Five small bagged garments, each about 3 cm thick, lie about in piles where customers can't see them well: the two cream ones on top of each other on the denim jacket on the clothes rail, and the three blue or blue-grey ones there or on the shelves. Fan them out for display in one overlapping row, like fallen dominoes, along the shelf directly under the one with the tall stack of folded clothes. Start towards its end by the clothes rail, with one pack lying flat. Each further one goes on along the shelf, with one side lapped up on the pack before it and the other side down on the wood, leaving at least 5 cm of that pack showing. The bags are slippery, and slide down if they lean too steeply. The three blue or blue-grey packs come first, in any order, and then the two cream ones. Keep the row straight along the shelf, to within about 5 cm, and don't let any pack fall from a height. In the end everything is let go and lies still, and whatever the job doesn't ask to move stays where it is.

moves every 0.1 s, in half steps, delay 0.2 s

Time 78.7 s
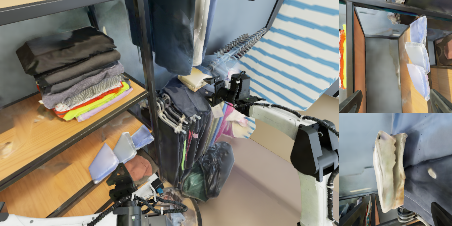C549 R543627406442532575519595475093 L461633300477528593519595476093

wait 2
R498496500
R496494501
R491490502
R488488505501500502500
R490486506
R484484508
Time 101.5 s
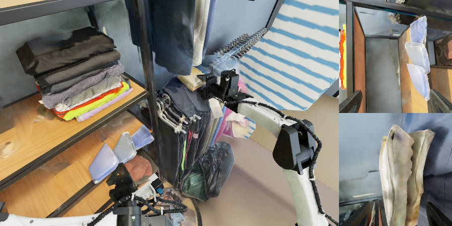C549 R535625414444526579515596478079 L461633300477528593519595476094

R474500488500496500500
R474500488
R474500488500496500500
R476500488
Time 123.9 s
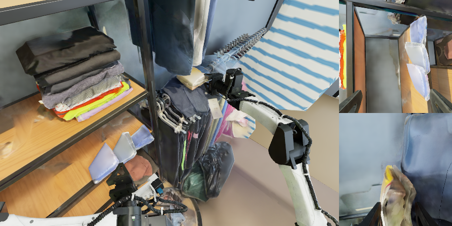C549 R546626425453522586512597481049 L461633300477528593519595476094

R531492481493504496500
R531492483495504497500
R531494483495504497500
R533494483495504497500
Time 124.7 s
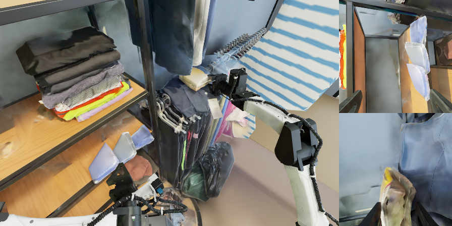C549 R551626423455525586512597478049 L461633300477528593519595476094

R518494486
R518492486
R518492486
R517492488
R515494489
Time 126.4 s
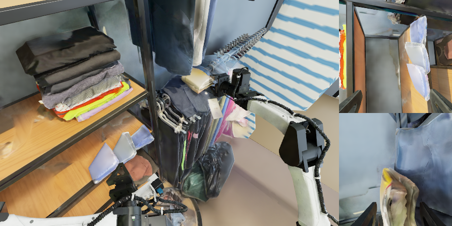C549 R554626421457530585514596474061 L461633300477528593519595476094

R498488501506500501515
R498488501506500501509
R498492501
R498494501
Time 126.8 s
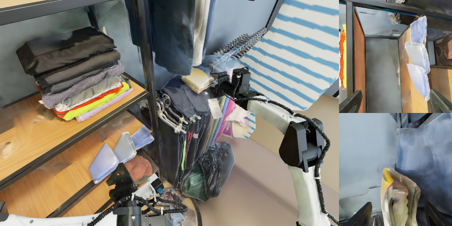C549 R554626421457529585513596475076 L461633300477528593519595476094

hold
R500500500500500500517
R500502500500500500517
R500502500498500500510
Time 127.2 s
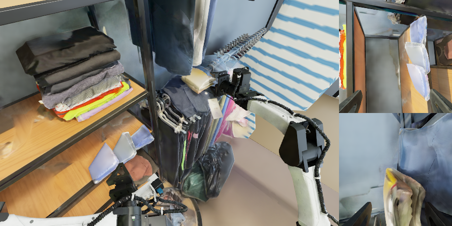C549 R554625421457527586513596476080 L461633300477528593519595476094

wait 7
R495502497498498500500
R489502495
R489502495
R487502495500498500500
R481502493
R476502490500496500500
R472502489
R470502489500494500500
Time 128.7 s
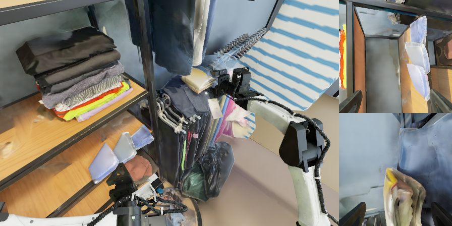C549 R553625421456527586513596476093 L461633300477528593519595476094

R470502489498494500500
R472502489498494500500
R474502489
R472502489500494500500
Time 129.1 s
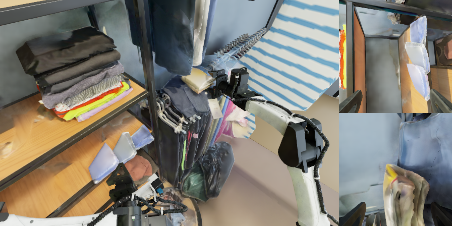C549 R550625420455527585513596476093 L461633300477528593519595476094

R472500489
R470500489
R472500489500496500500
R472500489
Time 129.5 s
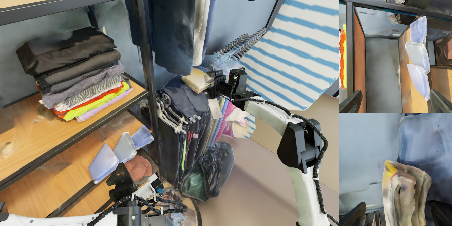C549 R548625419454527584514596476093 L461633300477528593519595476094

R472500489500494500500
R472500487
R474502489
R474502489500496500500
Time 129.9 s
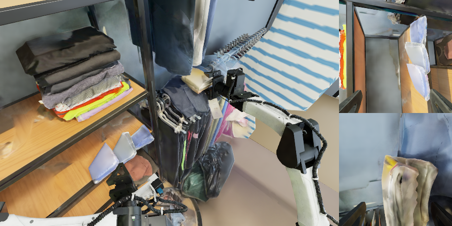C549 R545625418452527583514596477093 L461633300477528593519595476094

R472502487500494500500
R474502488
R476502490
R478502490
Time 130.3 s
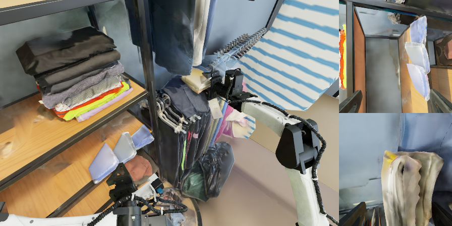C549 R542625417451527583515596477093 L461633300477528593519595476094

R482502491
R483502492
R487502493
R489502495
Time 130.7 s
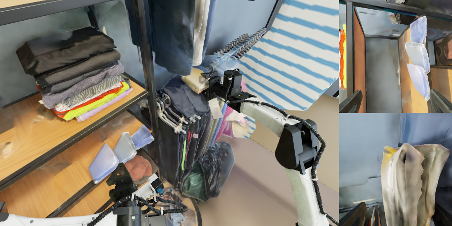C549 R541625416450527582515596477093 L461633300477528593519595476094

R489502495
R489502495
R491502496
R493502496
hold
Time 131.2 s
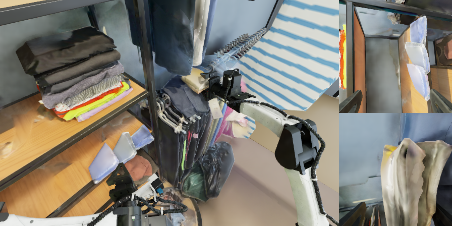C549 R540625416450527582515596477093 L461633300477528593519595476094

hold
hold
hold
R502502500500500502460
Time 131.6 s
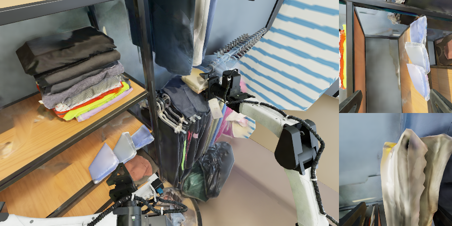C549 R539625416449527582515596477093 L461633300477528593519595476094

R502502500500500502460
R502500500500500502460
R502496500500500502460
R502496500500500502460
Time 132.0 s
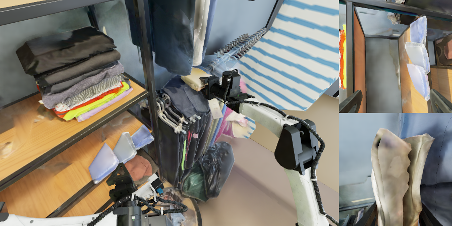C549 R539626415449528581515596477052 L461633300477528593519595476094

R502498500500500500460
R502498500500500500460
R502498500500500500460
hold
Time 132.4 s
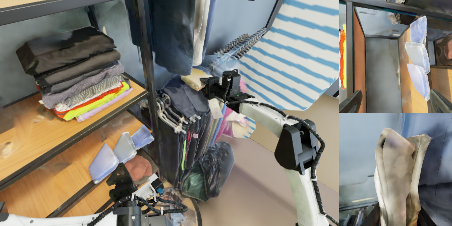C549 R539626415449528582515596477046 L461633300477528593519595476094

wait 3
R502492500501500502490
R504484499
R505464495509500506490
R506446493512500509490
R509428482517498514490
R511410474522498518490
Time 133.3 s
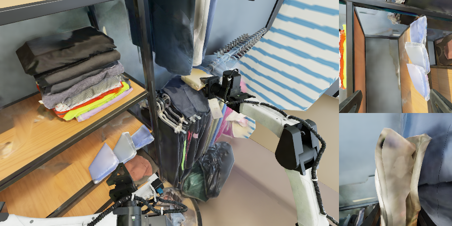C549 R539624415449527582515596477045 L461633300477528593519595476094

R516406452524494518490
R520400437528492519490
R517404448529492517490
R517406447531492518490
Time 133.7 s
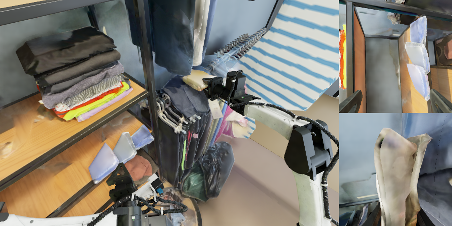C549 R541622409448526581513597477043 L461633300477528593519595476094

R519416441531490518490
R523434423527490515490
R515436448525492514490
R507432446525490514490
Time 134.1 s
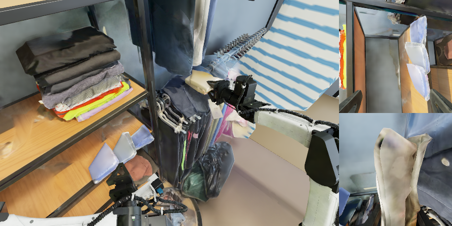C549 R544618398445521581510598481042 L461633300477528593519595476094

R501434438527486515490
R500448422524484512490
R485450418524480512490
R470448419524478512490
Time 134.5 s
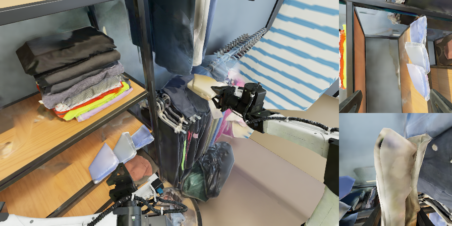C549 R547617387441518579508598483042 L461633300477528593519595476094

R460450420524476512490
R444454416522472512490
R438456417520468511490
R438458417520468511490
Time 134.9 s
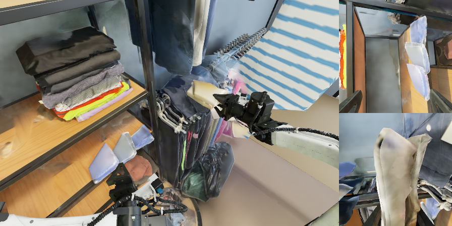C549 R545617375435516574508599485042 L461633300477528593519595476094

R453458439518476511490
R455462438518476511490
R457464432518474511490
R452470418516472510490
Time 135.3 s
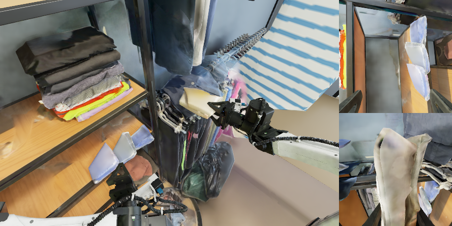C549 R538618363426515565508599487042 L461633300477528593519595476094

R458466434516476510490
R454464433516474512490
R453466433516472512490
R450474426514470512490
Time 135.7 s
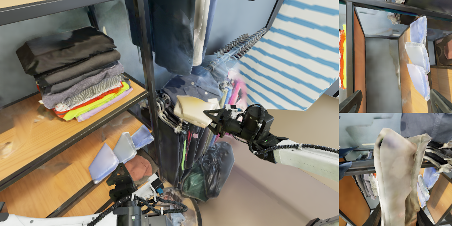C549 R532619353419514557509599488042 L461633300477528593519595476094

R435478429508466508490
R425480436506464508490
R427480451504466507490
R418490466499466506490
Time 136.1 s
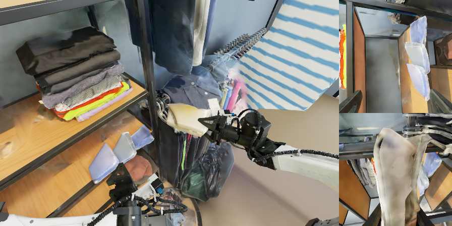C549 R525620343412514546510599488042 L461633300477528593519595476094

R408500480495466503490
R399520484488466499490
R397538477483466494490
R400546472481466493490
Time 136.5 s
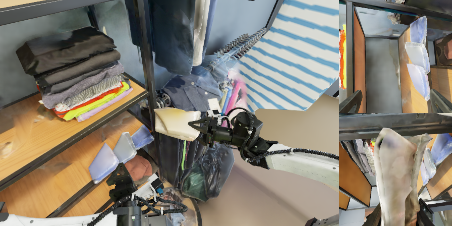C549 R514618337406512532509599490042 L461633300477528593519595476094

R400546470481464493490
R427536478485474494490
R430538477485474494490
R427540472483474494490
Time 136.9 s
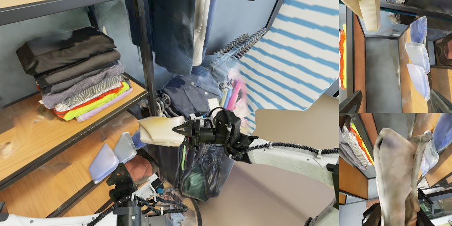C549 R500622333403517516514598484042 L461633300477528593519595476094

R411546468483470494490
R431544471485474494490
R431550469485478494490
R432548473487480495490
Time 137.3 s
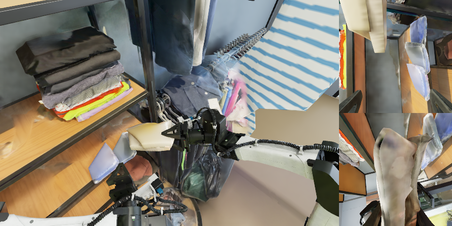C549 R490626329402520505518596480042 L461633300477528593519595476094

R425546478488482497490
R439542479490484498490
R449542481492488498490
R453536489494490499490
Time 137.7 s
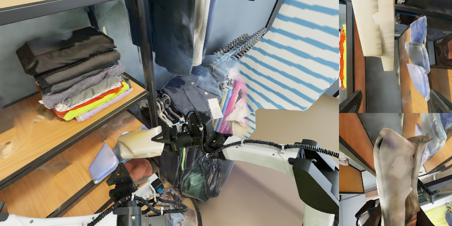C549 R482630326402522497522595477042 L461633300477528593519595476094

R454532493496492499490
R457532492496494499490
R461534491494494499490
R465534493494496499490
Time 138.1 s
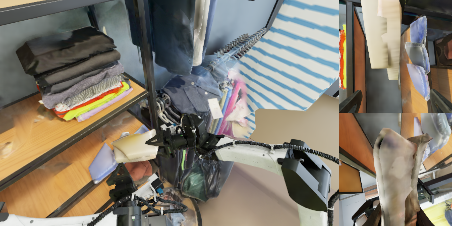C549 R477632324403522494523594477041 L461633300477528593519595476094

R466534498
R467534500
R465532502
R468530503
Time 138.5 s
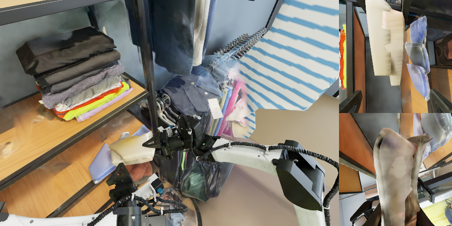C549 R474634323403522492524594476041 L461633300477528593519595476094

R475528502
R479528503
R481526504
R481526504
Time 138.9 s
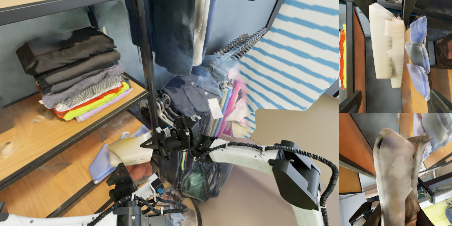C549 R472634322403522491524594475041 L461633300477528593519595476094

R481526504
R485526503
R490516500
R496502501
R498490501
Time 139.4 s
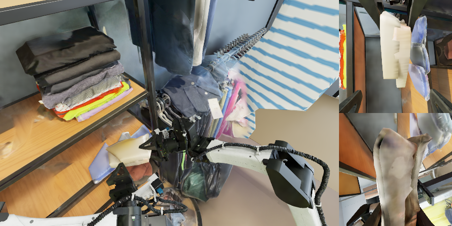C549 R470638323403524491525593474041 L461633300477528593519595476094

R498486501
R500490502
R500492502
R500492502
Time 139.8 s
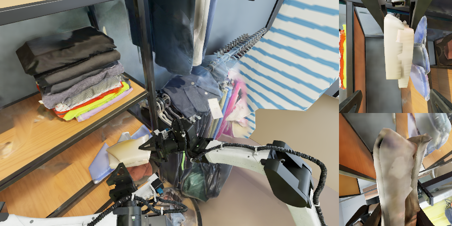C549 R470639323403524491525593474041 L461633300477528593519595476094

R500492502
R500494500
R500494500
R500496500
hold
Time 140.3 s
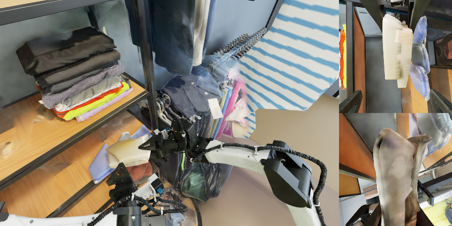C549 R470638323403523491525593474041 L461633300477528593519595476094

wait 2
L499502504
L498504508
L495510519
L493514529
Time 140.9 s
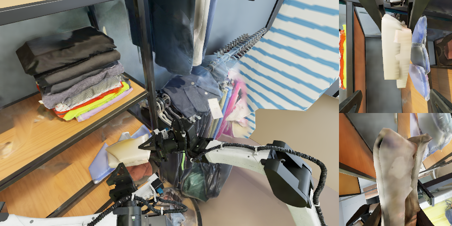C549 R470638323403523491524594475041 L461633300477528593519595476094

L490512541
L496508549
L502506550503502495500
L505504547503504495500
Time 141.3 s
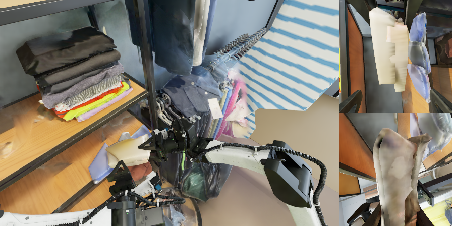C549 R470638323403523491524594475041 L459636304476529593517595474094

L511502540504504493500
L512500534504504493500
L511498530502504490500
L508498527502504490500
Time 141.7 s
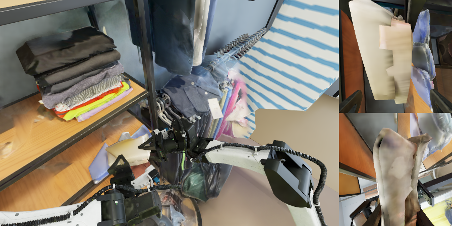C549 R470638323403523491524594475041 L457638310475529593515596475094

L506498524500502490500
L509496521500502490500
L508498518500502490500
L505500520502504490500
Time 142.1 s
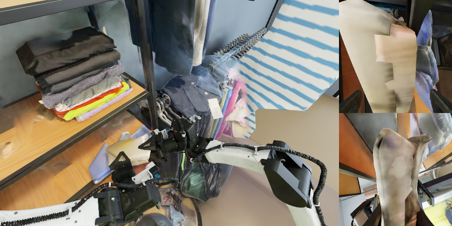C549 R470638323403523491524594475041 L457639313476528593514596475094

L504502515500502490500
L505498512501502488500
L510492509503502486500
L511492507503502486500
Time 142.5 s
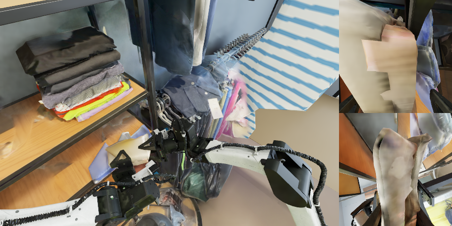C549 R470638323403523491524594475041 L457640315475528593513596474094

L509492506503502488460
L507494506501502488460
L505494505500502490460
L503496503502500492460
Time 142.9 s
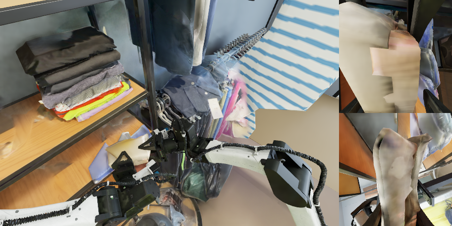C549 R470638323403523491524594475041 L458639316477528593515596475065

L501500502500500498460
L502500500500500498461
L502500500500500498461
L502500500500500498461
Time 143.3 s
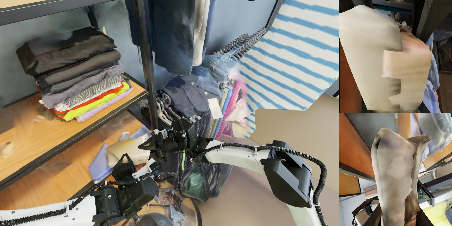C549 R470638323403523491524594474041 L458639316478529593518595475040

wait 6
R502500500500498498539
R500500500500498498539
R500500498500500498533
L498494501
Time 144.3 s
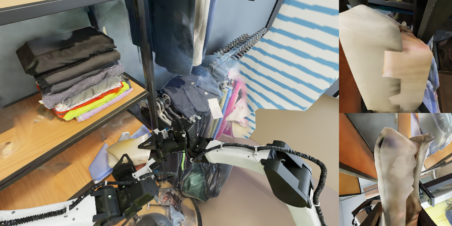C549 R470638323403522491524594475062 L458639316478529593518595474040

R502504499 L498494501
R502504499 L496494501
R502504499 L496494501
R510502500 L496494501
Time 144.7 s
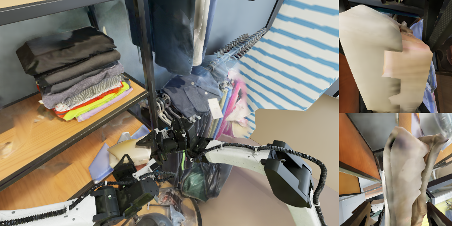C549 R470638323403522491524594475079 L459639316479530593519595474040

R518500500 L496494501
R540496504 L496494501
R556492505 L498496500
R556494505
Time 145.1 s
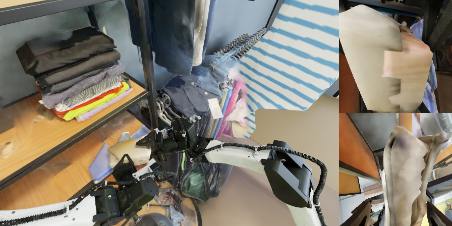C549 R470637323403522491524594476079 L459639316479530593519595474040

R553496511
R548502507
R543508502
R537508501
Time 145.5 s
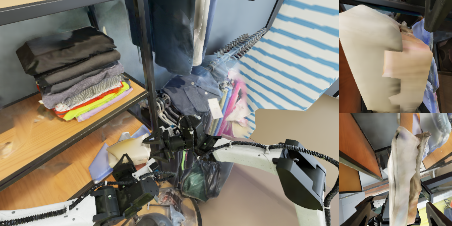C549 R477634323403522492523594476079 L458639316478528593519595475040

R534504502
R531506501
R531506501
R531506501
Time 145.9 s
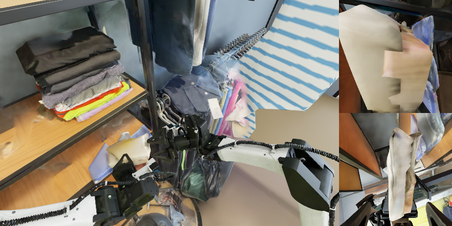C549 R480634324403522491524594476079 L458639316478528593519595476040

R531506501
R526506502
R520506503
R516508502
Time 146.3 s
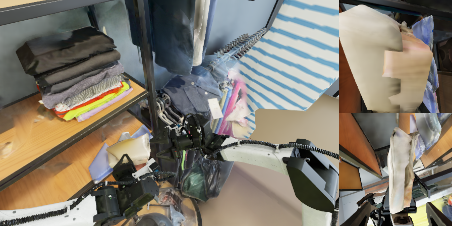C549 R483633324403522491524594476079 L458639316478529593519595475040

R516510502
R516510502
R514510501
R512508503
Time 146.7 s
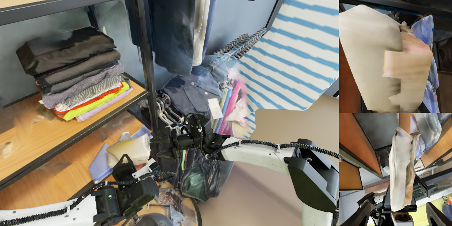C549 R483633324403522491524594476079 L458639316478529593519595475040

R508504502
hold
hold
hold
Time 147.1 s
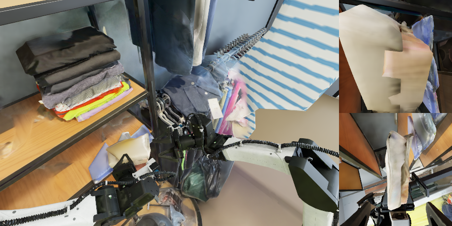C549 R485634324403523491525594475079 L458639316478529593519595475040

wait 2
R510496500502502500500 L492506498498498500490
R522490501504504501500 L485512494498494500490
R548478506509510504500 L470522489498488500490
R567466510515516506500 L455530481496482499490
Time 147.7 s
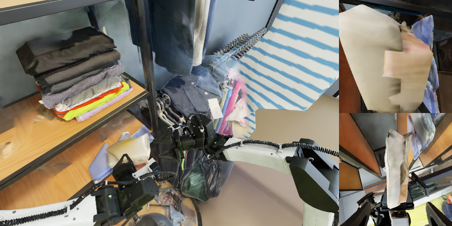C549 R486635323403523491525593475079 L458639316477529593519595475040

R557466512515516506500 L457526483498484500490
R556466514519520507507 L447520479500480500490
R561472513521522507507 L442514478504478501490
R576482510519526505500 L434514476503476503490
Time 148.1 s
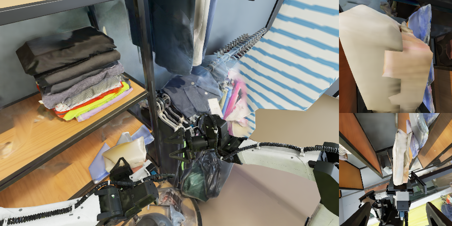C549 R497631323403523496523594476080 L453643314472531591522594474040

R553480517517522504500 L445508480505482505490
R553478517519522507505 L446500479507482506490
R559482510521522505505 L442496478509482506490
R579492505520526503500 L434494476510480509490
